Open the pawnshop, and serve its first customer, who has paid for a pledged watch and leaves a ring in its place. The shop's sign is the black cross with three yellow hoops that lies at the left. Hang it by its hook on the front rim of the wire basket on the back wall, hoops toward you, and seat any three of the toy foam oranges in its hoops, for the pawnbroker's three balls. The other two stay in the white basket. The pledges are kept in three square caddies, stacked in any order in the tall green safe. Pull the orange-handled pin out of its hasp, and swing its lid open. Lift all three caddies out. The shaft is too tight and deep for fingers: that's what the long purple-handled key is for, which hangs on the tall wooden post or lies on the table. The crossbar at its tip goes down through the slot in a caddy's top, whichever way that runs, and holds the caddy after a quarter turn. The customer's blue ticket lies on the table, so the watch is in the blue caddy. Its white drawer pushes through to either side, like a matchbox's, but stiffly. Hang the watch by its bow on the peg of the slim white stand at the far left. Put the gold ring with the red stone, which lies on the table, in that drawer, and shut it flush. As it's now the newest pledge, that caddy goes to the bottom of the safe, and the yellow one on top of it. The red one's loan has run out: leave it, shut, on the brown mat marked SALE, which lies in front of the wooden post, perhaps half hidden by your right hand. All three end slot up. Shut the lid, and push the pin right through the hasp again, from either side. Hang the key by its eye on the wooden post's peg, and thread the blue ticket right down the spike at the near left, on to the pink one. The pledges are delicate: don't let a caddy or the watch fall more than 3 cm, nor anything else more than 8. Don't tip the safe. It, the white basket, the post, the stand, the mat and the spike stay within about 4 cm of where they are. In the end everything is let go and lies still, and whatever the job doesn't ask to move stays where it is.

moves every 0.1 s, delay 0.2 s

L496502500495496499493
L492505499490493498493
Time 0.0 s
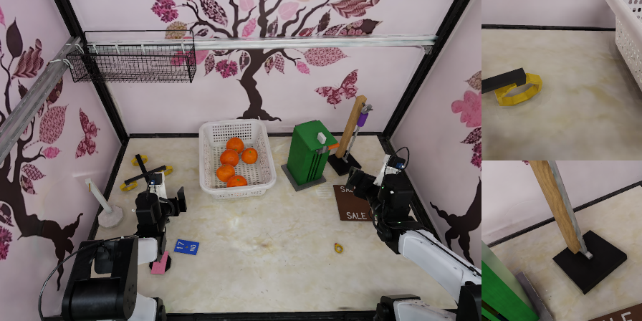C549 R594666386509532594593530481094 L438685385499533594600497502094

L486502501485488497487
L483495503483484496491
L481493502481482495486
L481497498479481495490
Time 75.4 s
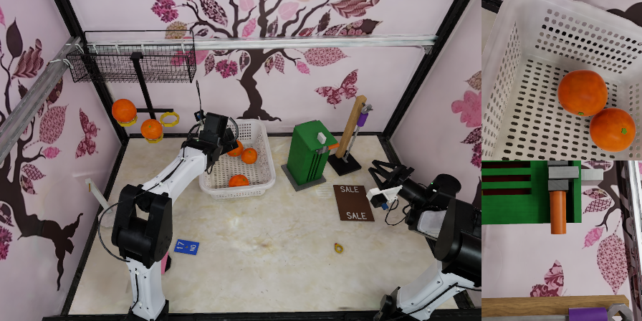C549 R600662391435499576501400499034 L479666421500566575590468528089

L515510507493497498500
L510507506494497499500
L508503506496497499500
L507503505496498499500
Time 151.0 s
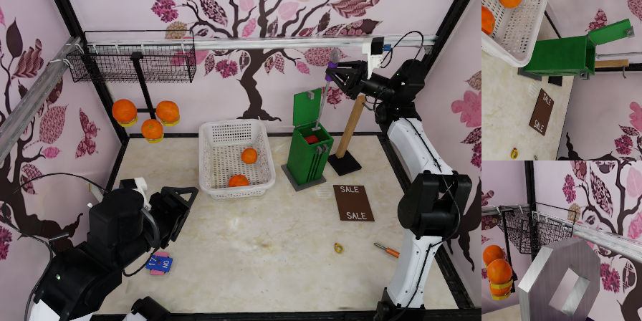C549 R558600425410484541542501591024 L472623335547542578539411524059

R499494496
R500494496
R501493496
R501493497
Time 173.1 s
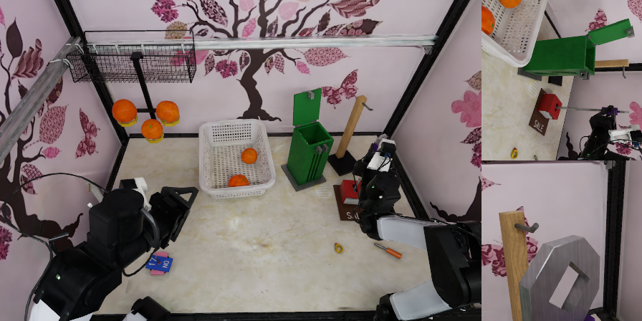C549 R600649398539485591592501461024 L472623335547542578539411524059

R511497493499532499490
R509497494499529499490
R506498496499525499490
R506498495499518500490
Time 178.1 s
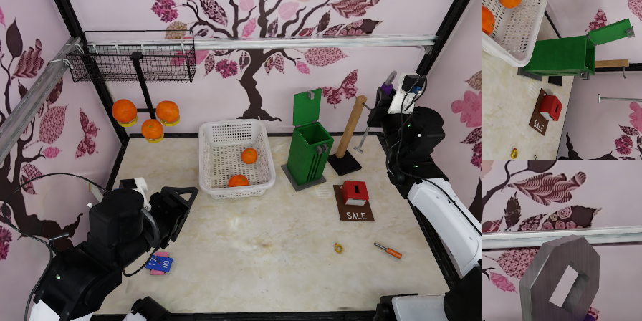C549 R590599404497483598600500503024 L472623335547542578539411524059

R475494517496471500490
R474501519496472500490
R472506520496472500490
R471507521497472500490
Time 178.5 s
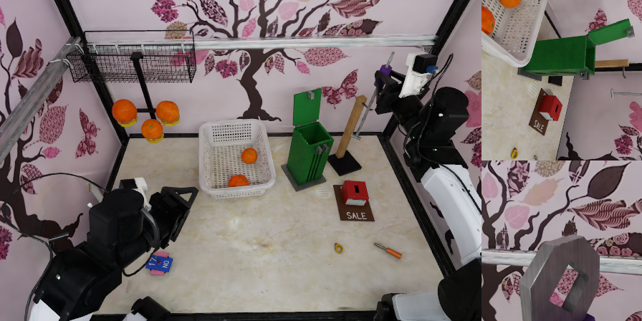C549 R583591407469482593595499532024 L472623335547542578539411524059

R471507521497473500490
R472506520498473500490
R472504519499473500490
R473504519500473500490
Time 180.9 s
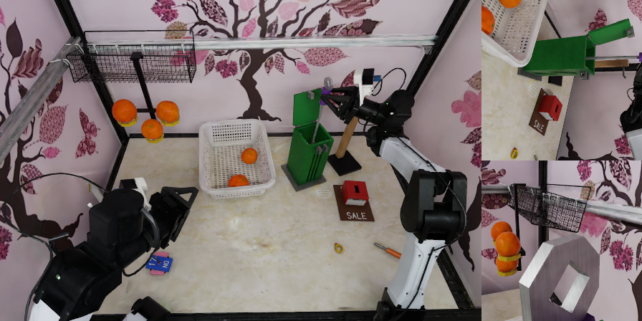C549 R558618420409484537539495592024 L472623335547542578539411524059

R500531512496503502490
R500531512495503502490
R500528512495503502490
R500525512495503502490
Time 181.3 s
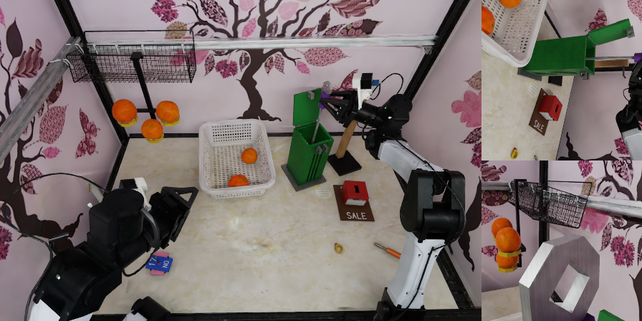C549 R558621420409483537539494592024 L472623335547542578539411524059

R500523512495503502490
R500523512495503502490
R500523512494503502490
R500523512494503502490
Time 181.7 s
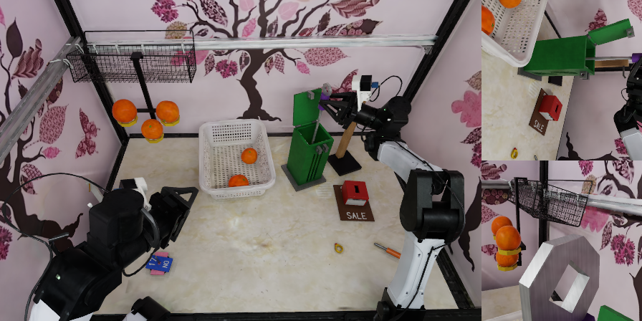C549 R557621420409483537539493592024 L472623335547542578539411524059

R500520512494503502490
R500512509496503502490
R500502505
R501497501
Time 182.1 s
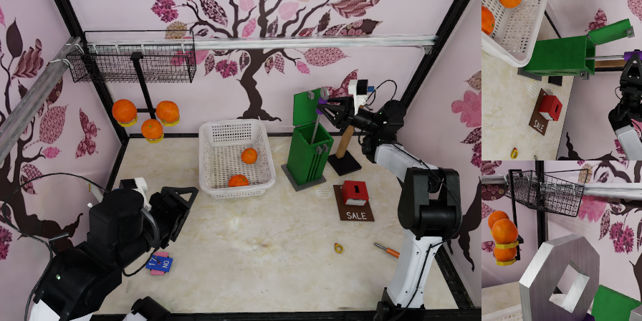C549 R557628422409484539540499592024 L472623335547542578539411524059

R500497500
R500497499
R500497498
R500498498
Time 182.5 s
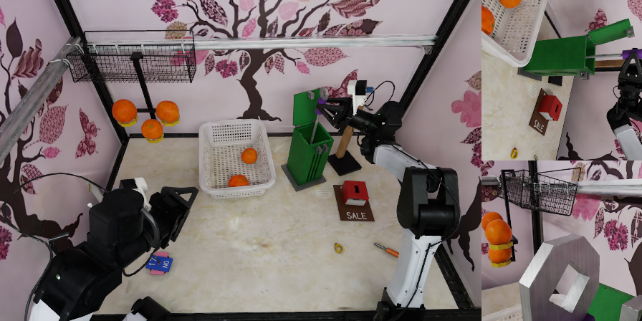C549 R557628423410484541542500591024 L472623335547542578539411524059

R500498498
R500498498
R500498498
R500497498
R500497498
R500497498
R500502500
R500505502499499499490
R500506502
R500509504
R500512505498499499490
R500514506
R500517507497499500490
R500518508496499500490
R500517507497499500490
R500514506
R500511504
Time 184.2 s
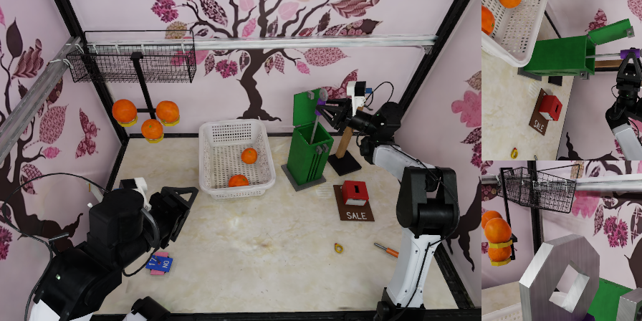C549 R557630424410484541541502591024 L472623335547542578539411524059

R500511504
R500511504
R500511504
R500510504
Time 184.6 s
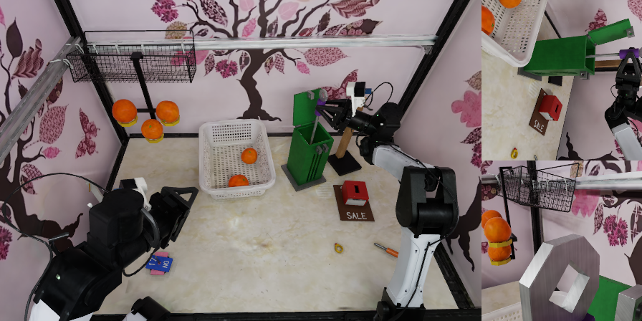C549 R557630424410484541541501591024 L472623335547542578539411524059

R500506503
hold
R500497500
R500497500
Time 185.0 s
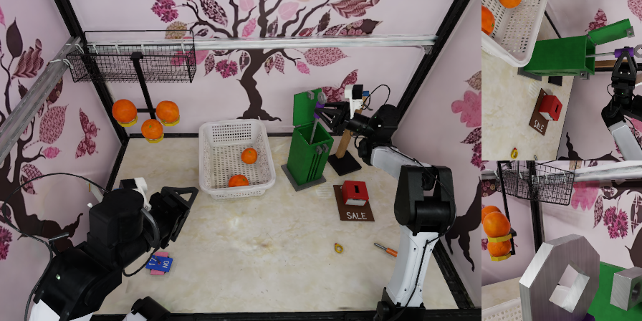C549 R557633425410485541541503591024 L472623335547542578539411524059

R500497500
R500497500
R501497500
R501498501
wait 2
R502501501500507500490
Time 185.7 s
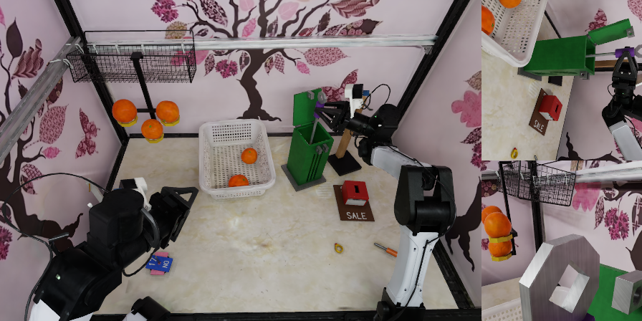C549 R557633425410485540540502591024 L472623335547542578539411524059

R503501502501512500490
R504501501502520500490
R503498498503524500490
R503498499503528500490
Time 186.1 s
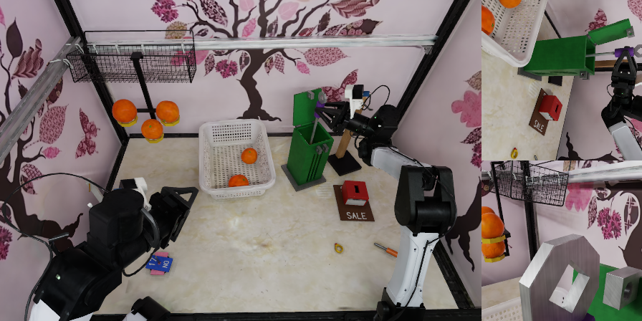C549 R558633425413484547547503588024 L472623335547542578539411524059

R503499501502529500490
R504499502501530500490
R506499502500531499490
R507499502500531499490
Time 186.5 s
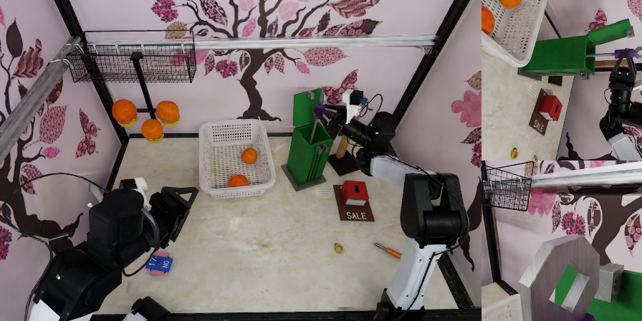C549 R558633425427483566567501574024 L472623335547542578539411524059

R508499501500532499490
R509498500500532499490
R509498500500532499490
R510498499501531499490
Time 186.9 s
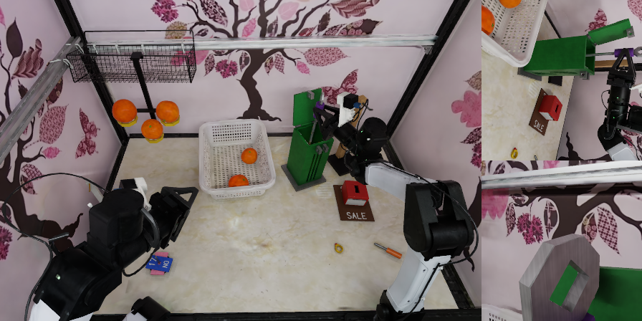C549 R558633425448484584585502553024 L472623335547542578539411524059

R511498498501531500490
R512498496501531500490
R513498495501532500490
R513498494501531500490
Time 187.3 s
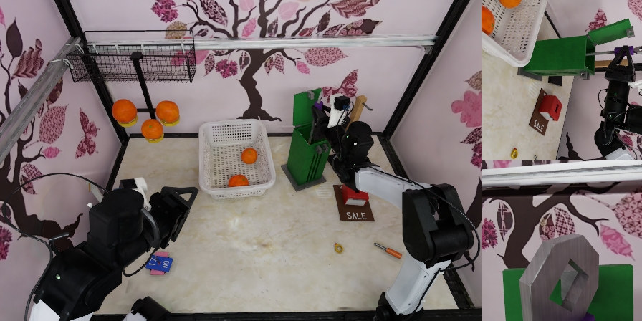C549 R557633426473484595596502528024 L472623335547542578539411524059

R514498494500531500490
R515498495500531500490
R515498497500532499490
R513498497500532499490
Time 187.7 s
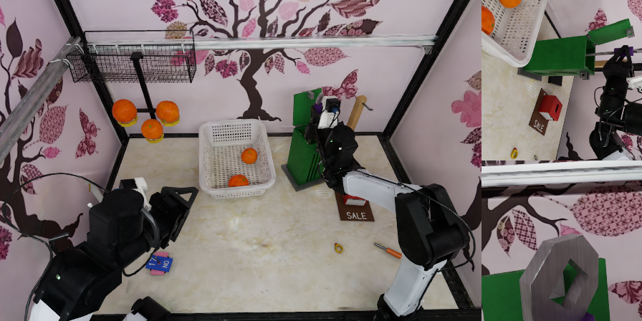C549 R557633425499485599600502501024 L472623335547542578539411524059

R513498497500532499490
R511498496500528499490
R508498496500524499490
R508498495500517499490
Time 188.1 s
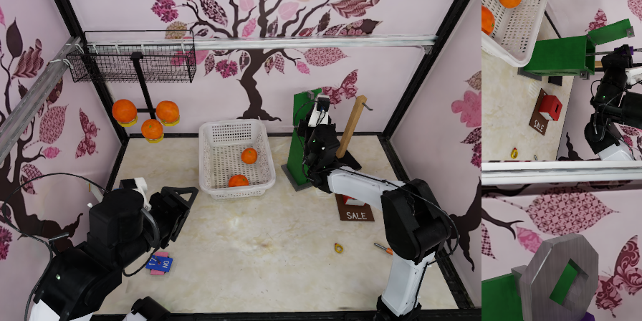C549 R558634425526485595596501474024 L472623335547542578539411524059

R507498496500511499490
R507498496501506499490
R504498497501503499490
R502498498
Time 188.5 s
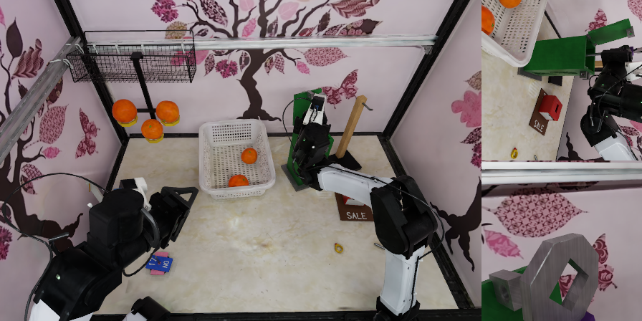C549 R559633425538485591592501461024 L472623335547542578539411524059

R501498498
R501498498
hold
hold
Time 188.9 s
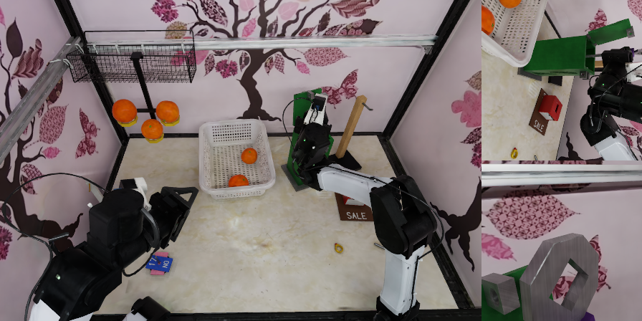C549 R560633425540484590592501460024 L472623335547542578539411524059

hold
hold
hold
hold
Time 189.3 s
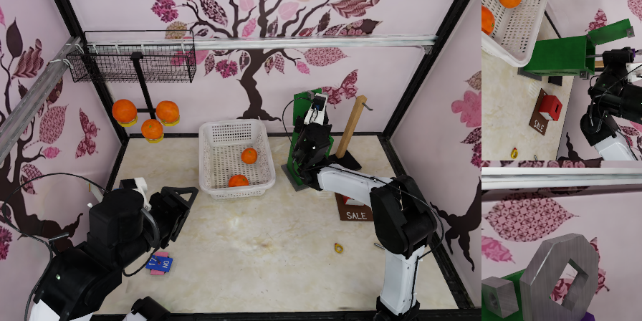C549 R560633424540484590592501460024 L472623335547542578539411524059

hold
R499502499
hold
R500499499
R500496498500500501490
R501492497501500501490
R501489496
R501478496
R501467497500500500490
R501450497
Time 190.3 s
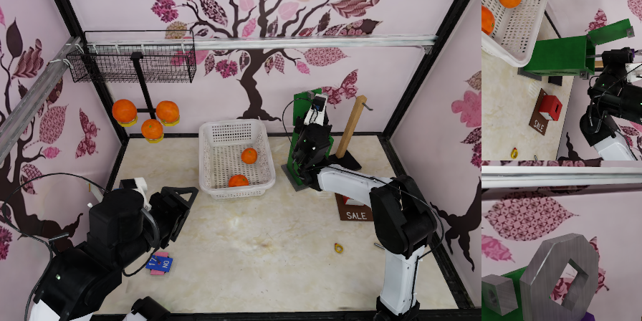C549 R560633424540484590592500460024 L472623335547542578539411524059

R501435497
R503424495
R504417492503500502490
R505414490505500502490
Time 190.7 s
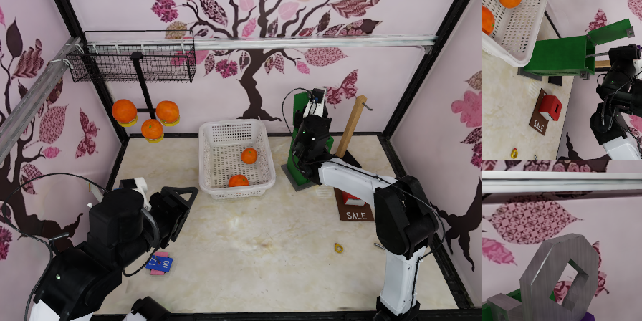C549 R559625427539487591592497460024 L472623335547542578539411524059

R506414488506500503490
R506433488506500503490
R506452488505499503490
R505469489504499503490
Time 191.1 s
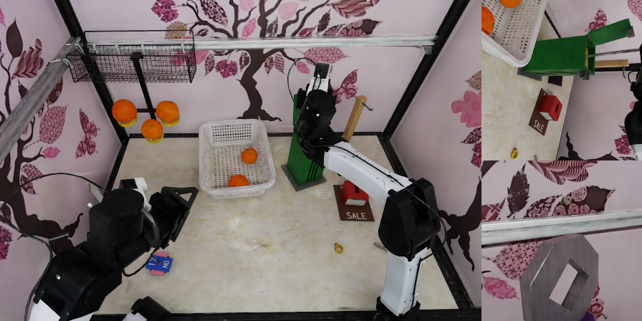C549 R559607427540486591591497459024 L472623335547542578539411524059

R504473490504499503490
R505471489506499504490
R505469489507499504490
R505470489507499504490
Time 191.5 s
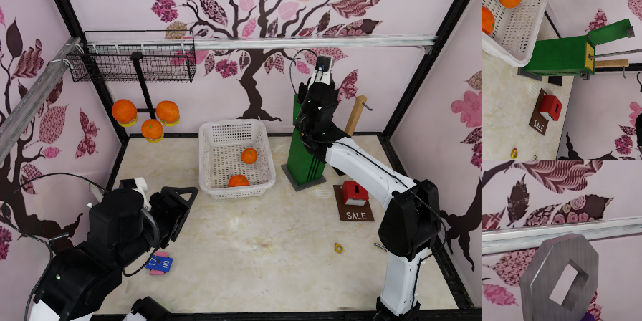C549 R559607427540487591591495459024 L472623335547542578539411524059

R504472490506499504490
R503479492505499503490
R501491497503499501490
R498503501
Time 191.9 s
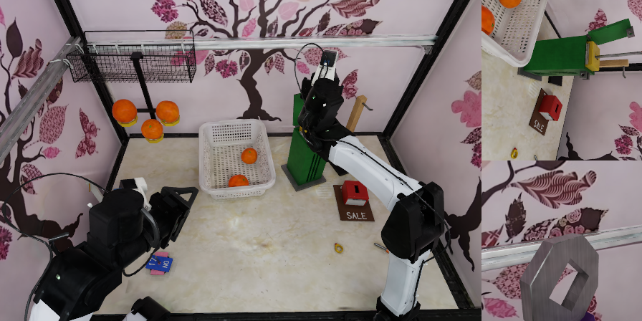C549 R560599424540484590591501459024 L472623335547542578539411524059

R496509505
R496510505
R496509505
R497509505
R497509505
R497510505
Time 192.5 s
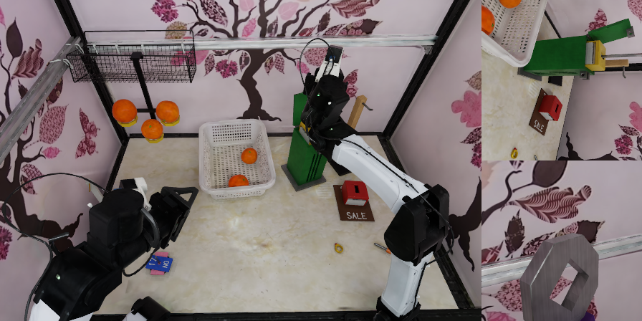C549 R561597423540482590592502460024 L472623335547542578539411524059

R498509504
R498508504
R498507503
R499504502
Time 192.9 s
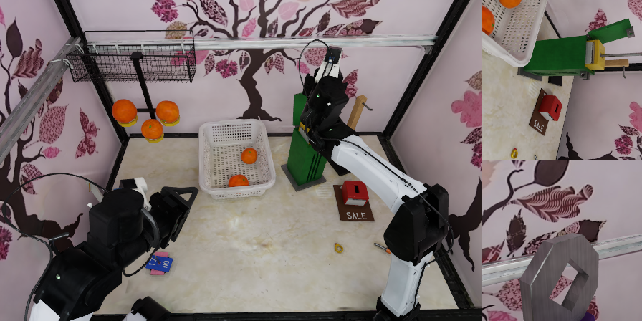C549 R560598424540483590592502460024 L472623335547542578539411524059

hold
hold
hold
hold
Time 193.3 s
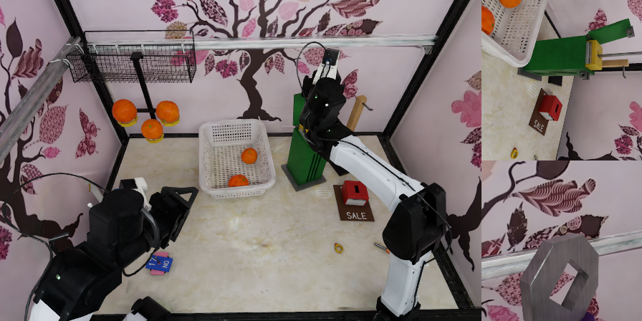C549 R560599424539483590592501460024 L472623335547542578539411524059

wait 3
R500490500499501500490
R500482500
R500470500498501500490
R501462498
R499464492499497500490
R495472487500492500490
R489488480498484499490
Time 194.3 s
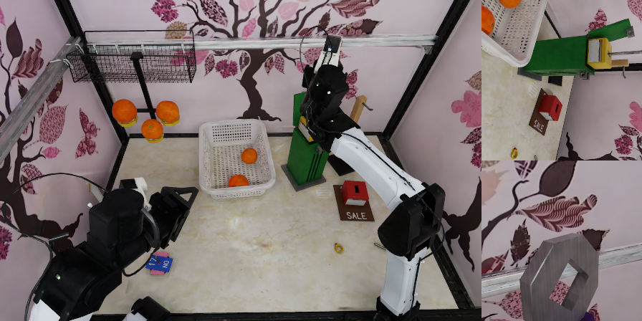C549 R560588424539482590592502460024 L472623335547542578539411524060

R487489471499478500490
R489485460501474502490
R490477455503473504490
R490477455504472505490
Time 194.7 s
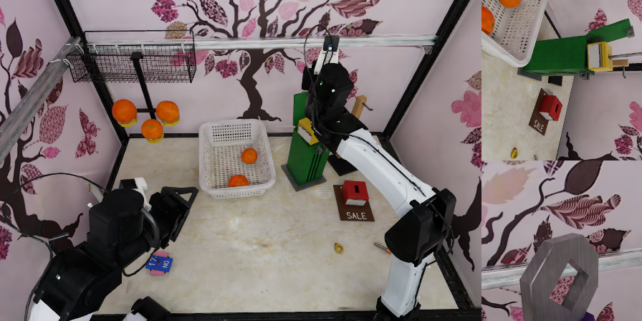C549 R555591420523486596597496477024 L472623335547542578539411524060

R489483458503472504490
R487491460502472503490
R486495462500472502490
R488495462500472502490
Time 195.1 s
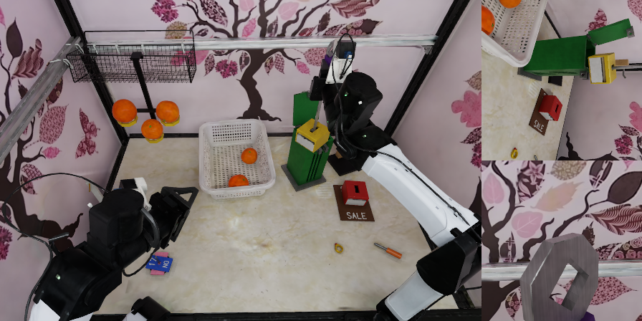C549 R551587407495484599600498505024 L472623335547542578539411524060

R490492461501473503490
R490493460501473503490
R490494460501472504490
R492506466502472503490
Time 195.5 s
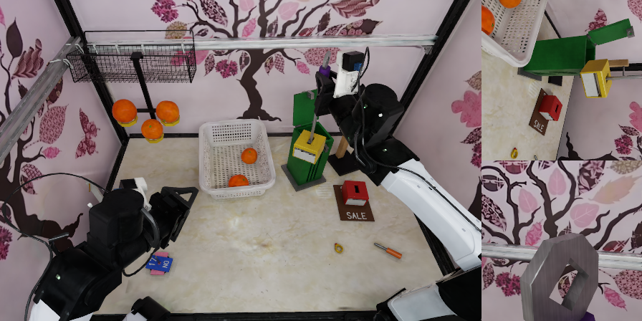C549 R547588397468485594595498532024 L472623335547542578539411524060

R494517472503472503490
R495527479503474503490
R496528483504475504490
R497516484506479505490
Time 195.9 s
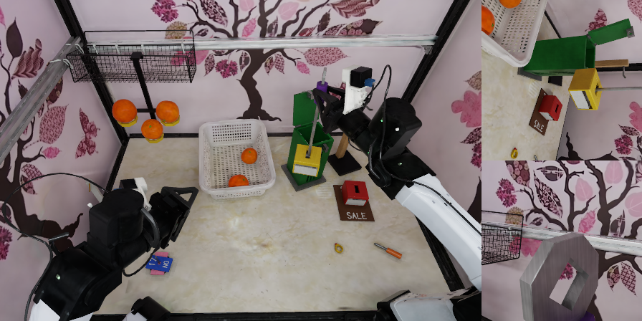C549 R545598391445488582583499556024 L472623335547542578539411524060

R499511483508480505490
R500509483509480505490
R501512486508482505490
R501521489506482504490
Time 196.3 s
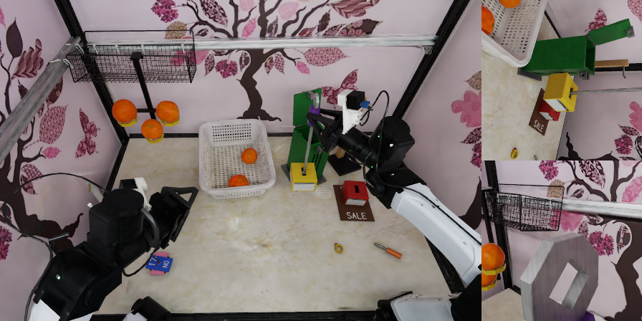C549 R543610388428487569569501572024 L472623335547542578539411524060

R500527491505481503490
R501527492504483502490
R502528492504483502490
R502528491505482502490
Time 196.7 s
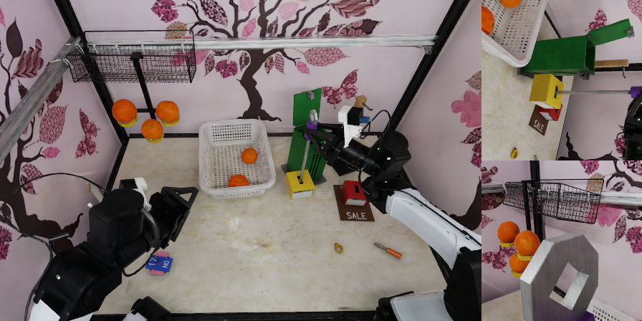C549 R543623386417486553554501584024 L472623335547542578539411524060

R503526492505483502490
R504529494503486502490
R504526495502489502490
R505517496501493502490
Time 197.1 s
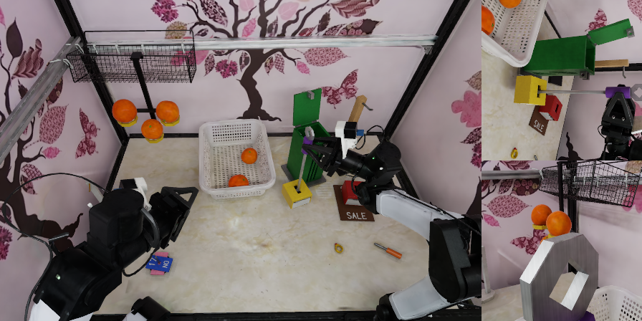C549 R542635385408485537537500593024 L472623335547542578539411524060

R506514499500496502490
R507512502
R507510505
R507513506497503502490
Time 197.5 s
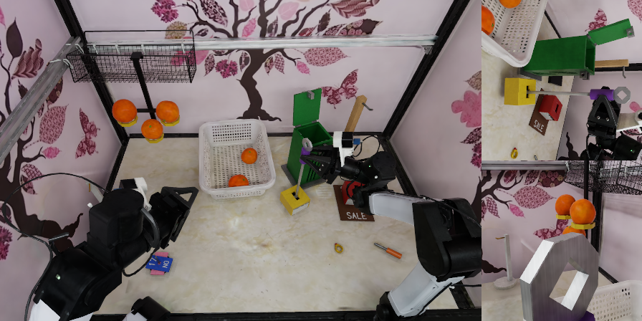C549 R542641383405484527528497596024 L472623335547542578539411524060

R507512507496504502490
R507512508496504502490
R507512509495505502490
R507512509495505502490
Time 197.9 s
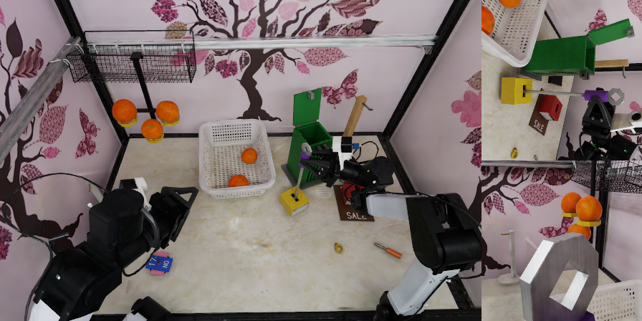C549 R542644382405483525526496596024 L472623335547542578539411524060

R507512509495505502490
R507512510495505502490
R507512510495505502490
R507509509494505502490
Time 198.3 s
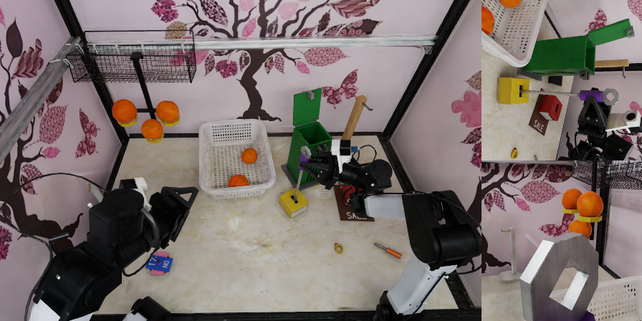C549 R542647382405483525526496596024 L472623335547542578539411524060

R507506509494505502490
R507505509494505502490
R507505509494505502490
R507506509494505501490
